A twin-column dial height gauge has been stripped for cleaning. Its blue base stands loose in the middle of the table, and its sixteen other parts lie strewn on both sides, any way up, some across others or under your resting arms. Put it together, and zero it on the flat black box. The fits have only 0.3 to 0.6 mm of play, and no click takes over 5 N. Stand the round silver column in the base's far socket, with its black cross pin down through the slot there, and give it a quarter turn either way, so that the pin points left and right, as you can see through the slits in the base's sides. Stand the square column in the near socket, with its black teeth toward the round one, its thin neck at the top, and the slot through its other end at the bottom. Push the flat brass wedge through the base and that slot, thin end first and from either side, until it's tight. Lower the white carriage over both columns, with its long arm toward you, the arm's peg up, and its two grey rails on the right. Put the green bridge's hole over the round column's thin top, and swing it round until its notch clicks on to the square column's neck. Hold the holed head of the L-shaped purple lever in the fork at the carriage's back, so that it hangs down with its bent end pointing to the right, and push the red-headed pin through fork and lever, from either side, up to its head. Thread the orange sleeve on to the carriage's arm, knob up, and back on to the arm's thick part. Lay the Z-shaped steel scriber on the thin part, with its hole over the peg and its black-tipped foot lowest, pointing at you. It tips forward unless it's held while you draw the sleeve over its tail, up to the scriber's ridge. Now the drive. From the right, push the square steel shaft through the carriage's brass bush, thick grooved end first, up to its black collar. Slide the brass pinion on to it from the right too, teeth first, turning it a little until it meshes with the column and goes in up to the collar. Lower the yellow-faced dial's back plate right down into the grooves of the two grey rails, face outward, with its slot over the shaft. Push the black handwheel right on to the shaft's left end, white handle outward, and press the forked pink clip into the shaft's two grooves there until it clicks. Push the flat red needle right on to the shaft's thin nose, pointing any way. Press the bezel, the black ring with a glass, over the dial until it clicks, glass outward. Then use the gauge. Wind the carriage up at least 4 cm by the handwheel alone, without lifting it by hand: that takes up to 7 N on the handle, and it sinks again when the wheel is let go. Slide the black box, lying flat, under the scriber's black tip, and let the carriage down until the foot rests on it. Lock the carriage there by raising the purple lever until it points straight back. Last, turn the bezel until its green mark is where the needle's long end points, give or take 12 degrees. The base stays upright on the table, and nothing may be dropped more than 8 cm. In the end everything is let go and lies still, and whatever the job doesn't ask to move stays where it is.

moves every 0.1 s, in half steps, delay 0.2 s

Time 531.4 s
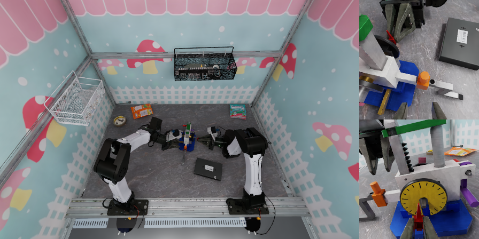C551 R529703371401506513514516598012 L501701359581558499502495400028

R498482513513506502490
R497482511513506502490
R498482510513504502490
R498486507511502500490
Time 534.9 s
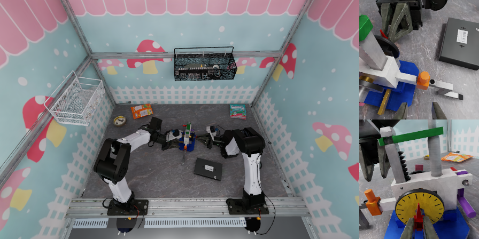C551 R527701373401502517517514598012 L501701359581558499502495400028

hold
R499500501
hold
R496502501
R494502500
R494502500
R494502500
R494502500
R494502500
R496502498
R496502498
hold
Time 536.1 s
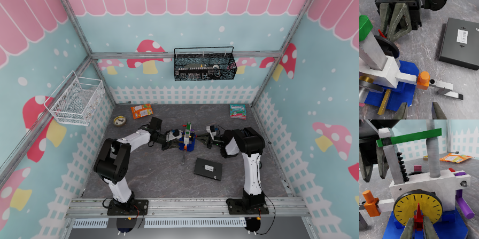C551 R527701374401502517517513598012 L501701359581558499502495400028

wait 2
R497502500
R496502498
R494502500499498499490
R493500498
R493500498
R493500498
R493500498
R493500498
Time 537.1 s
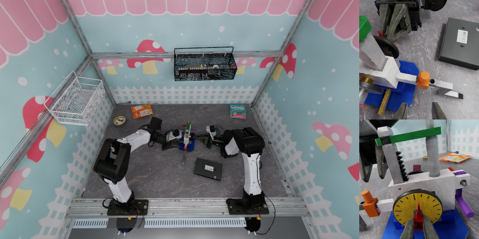C551 R527701374402502517517513598012 L501701359581558499502495400028

R493500498
R493500498
R493500498
R493500498
R493500498
R493500498
R493500498
R493500498
R493500498
R497500500
R500500500
R499500499490498501490
R499498499484498501490
R500496500483498502490
R499496501483498502490
R500494503490498501490
